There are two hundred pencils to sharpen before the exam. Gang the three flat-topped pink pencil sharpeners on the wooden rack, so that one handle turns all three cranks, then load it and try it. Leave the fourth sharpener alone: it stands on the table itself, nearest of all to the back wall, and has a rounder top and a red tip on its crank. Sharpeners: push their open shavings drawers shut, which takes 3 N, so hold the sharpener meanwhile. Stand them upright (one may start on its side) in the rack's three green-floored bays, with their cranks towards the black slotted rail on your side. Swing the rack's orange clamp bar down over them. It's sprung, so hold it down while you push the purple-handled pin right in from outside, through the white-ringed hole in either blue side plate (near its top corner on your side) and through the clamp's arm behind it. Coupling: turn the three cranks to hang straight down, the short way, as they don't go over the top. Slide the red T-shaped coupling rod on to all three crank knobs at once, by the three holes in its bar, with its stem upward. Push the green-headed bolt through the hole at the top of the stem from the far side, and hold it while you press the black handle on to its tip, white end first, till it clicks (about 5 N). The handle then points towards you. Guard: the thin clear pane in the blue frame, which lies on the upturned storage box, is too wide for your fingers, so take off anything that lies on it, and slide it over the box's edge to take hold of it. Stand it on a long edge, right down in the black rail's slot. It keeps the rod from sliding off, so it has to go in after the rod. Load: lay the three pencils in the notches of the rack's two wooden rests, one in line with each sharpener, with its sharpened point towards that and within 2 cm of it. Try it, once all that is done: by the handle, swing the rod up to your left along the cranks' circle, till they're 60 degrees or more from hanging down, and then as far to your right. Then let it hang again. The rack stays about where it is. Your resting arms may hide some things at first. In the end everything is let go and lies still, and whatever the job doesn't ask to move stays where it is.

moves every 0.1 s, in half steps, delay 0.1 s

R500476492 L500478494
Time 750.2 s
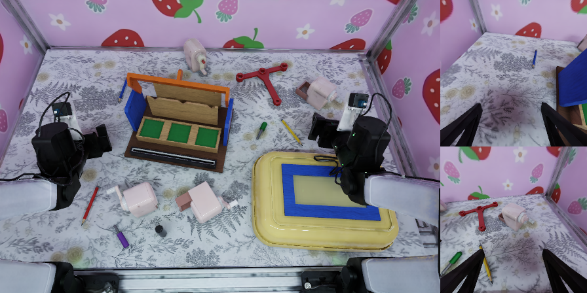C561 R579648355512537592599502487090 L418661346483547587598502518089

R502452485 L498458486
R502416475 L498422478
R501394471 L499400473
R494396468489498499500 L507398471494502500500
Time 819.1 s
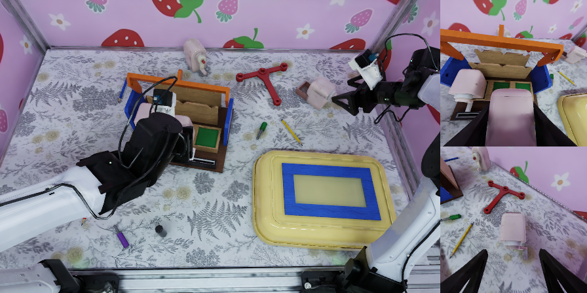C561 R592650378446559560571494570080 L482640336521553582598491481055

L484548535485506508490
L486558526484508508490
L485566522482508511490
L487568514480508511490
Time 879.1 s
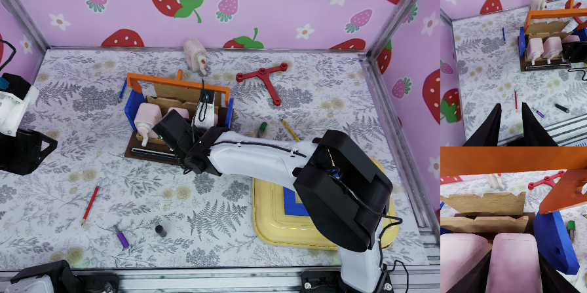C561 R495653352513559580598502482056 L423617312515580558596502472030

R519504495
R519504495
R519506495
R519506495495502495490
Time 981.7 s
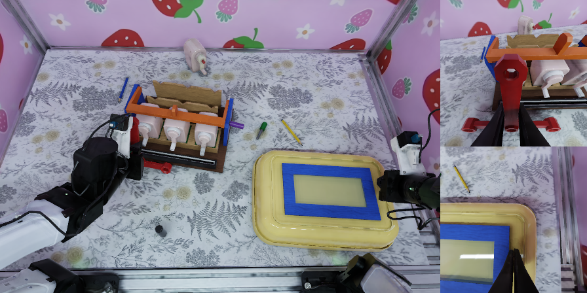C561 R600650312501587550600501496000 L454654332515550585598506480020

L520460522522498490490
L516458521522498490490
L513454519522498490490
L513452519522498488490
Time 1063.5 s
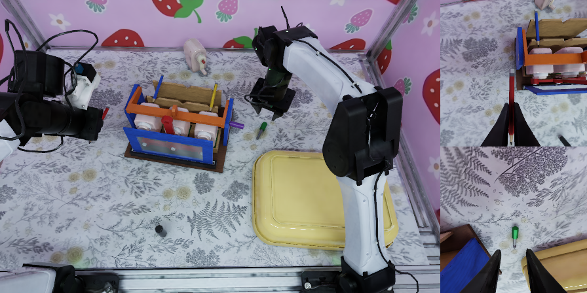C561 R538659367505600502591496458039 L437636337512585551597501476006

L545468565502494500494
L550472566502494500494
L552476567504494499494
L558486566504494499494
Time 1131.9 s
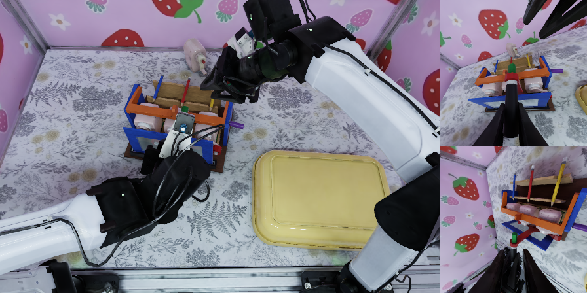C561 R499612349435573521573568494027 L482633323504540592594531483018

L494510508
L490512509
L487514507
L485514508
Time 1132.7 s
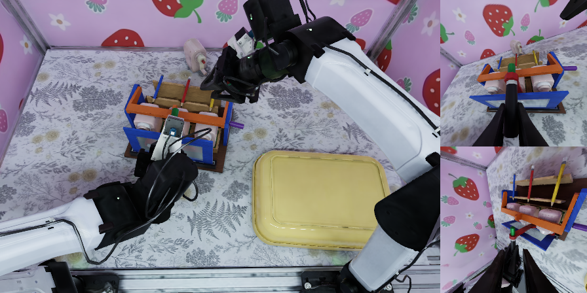C561 R499612349435573521573568494027 L477637325501538592594530487017

L488502503498508499490
L488500503496508499490
L486500503496508501490
L486500503496506501490
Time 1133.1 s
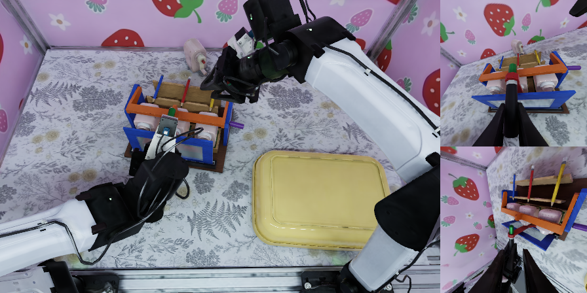C561 R499612349435573521573568494027 L475638325502538592595529486017

L490500501498506500490
L496500501498506500490
L498500500498506500490
hold
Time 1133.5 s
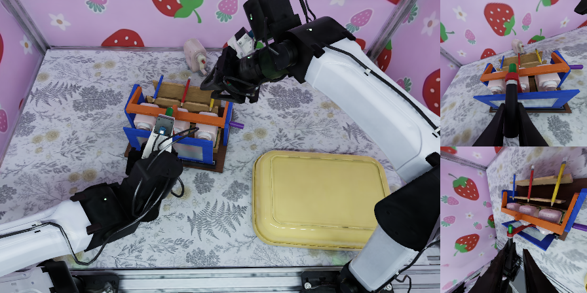C561 R499612349435573521573568494027 L473638325502538592594530485017

hold
hold
hold
hold
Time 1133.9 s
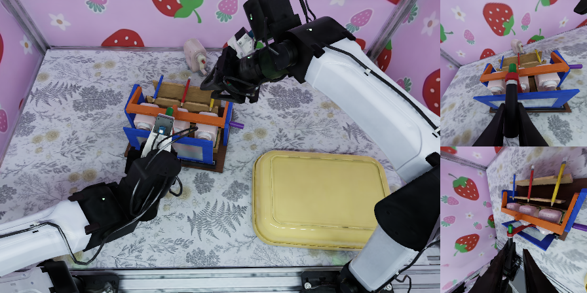C561 R499612349435573521573568494027 L473638325504539592594529484017

hold
hold
hold
hold
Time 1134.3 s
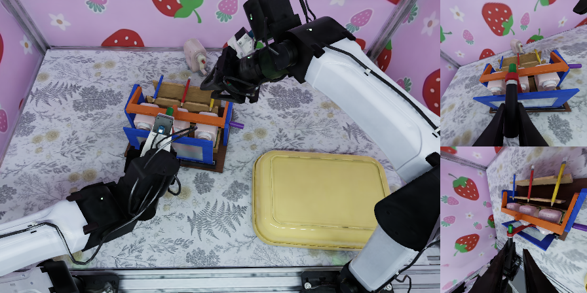C561 R499612349435573521573568494027 L473638325504539592594529483017

L500500498500500500519
L500500498500500500519
L500502500500500500516
hold
hold
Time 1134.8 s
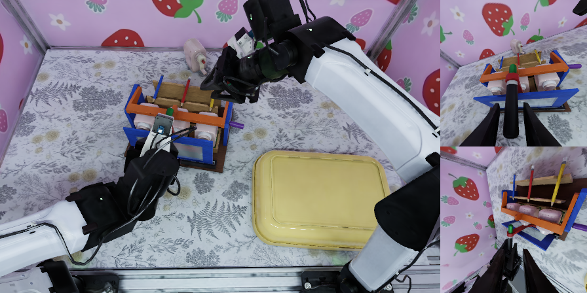C561 R499612349435573521573568494027 L473638325505539592594529483035

hold
L502496485
L503490472
L501482454
L495478441
L475470451
L455466462499492502500
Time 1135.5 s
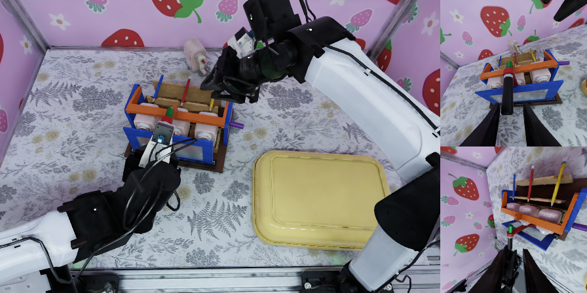C561 R499612349435573521573568494027 L474635319508539592594529480035

L430454485499492502500
L417448498499494504500
L413444508499496504500
L425446507498502507500
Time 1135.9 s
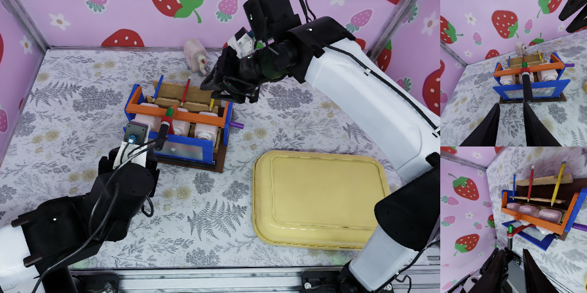C561 R499612349435573521573568494027 L463627316504538593595527485035

L453460504494506508500
L476468502494508508500
L496482501495510505500
L502490500497508503500
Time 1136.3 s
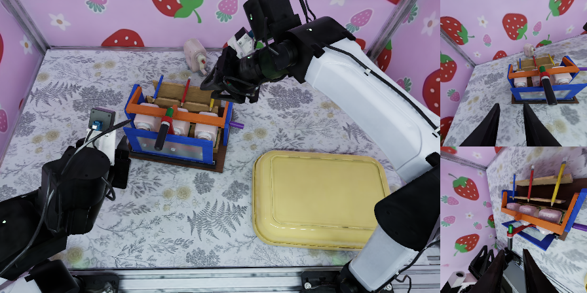C561 R499612349435573521573568494027 L453621317502538592595529486035

L506490499498506500500
L506488499
L504486501
L504486501
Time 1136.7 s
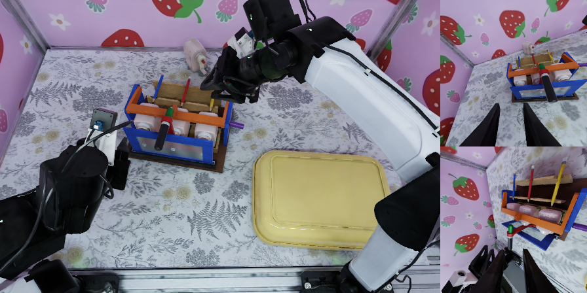C561 R499612349435573521573568494027 L453622317503540591594530483035

L502484501
L502488501
L500494502
hold
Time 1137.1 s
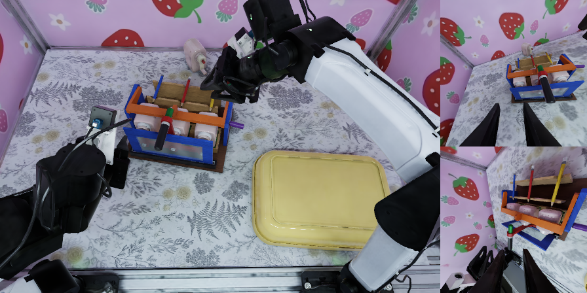C561 R499612349435573521573568494027 L454620317504540592594529483035

hold
hold
hold
hold
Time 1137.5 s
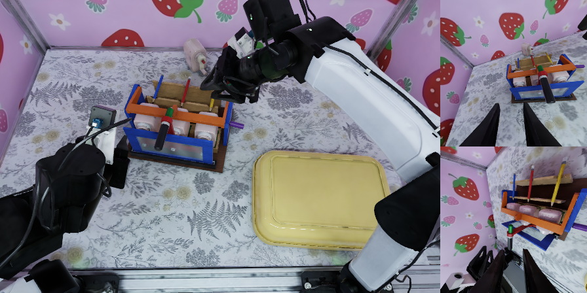C561 R499612349435573521573568494027 L454620317505540592594529483035

hold
hold
hold
hold
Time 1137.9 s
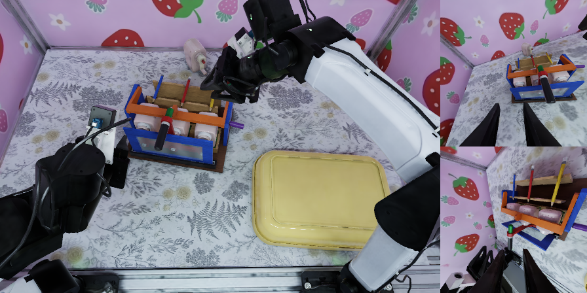C561 R499612349435573521573568494027 L454620317504540592594529483035

hold
hold
hold
hold
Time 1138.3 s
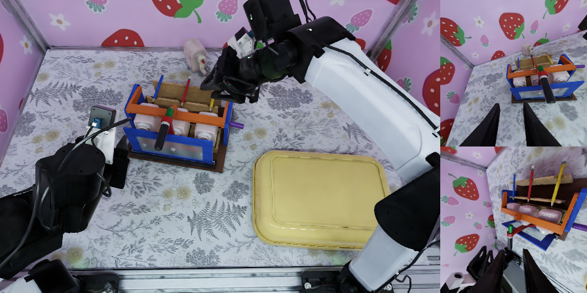C561 R499612349435573521573568494027 L454620317504540592594529483035

done
